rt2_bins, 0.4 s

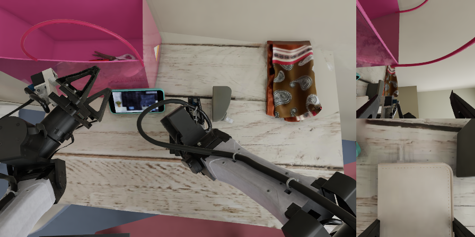R 315 -13 25, 44 3 -90, 8 -100 1, 81. L 360 194 233, 82 -57 5, -7 -2 100, 91. Camera 103 16 701, 37 2 -93, 5 -100 0

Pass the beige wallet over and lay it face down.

0 128 128 127 128 129 128 0 128 128 128 128 128 128 0
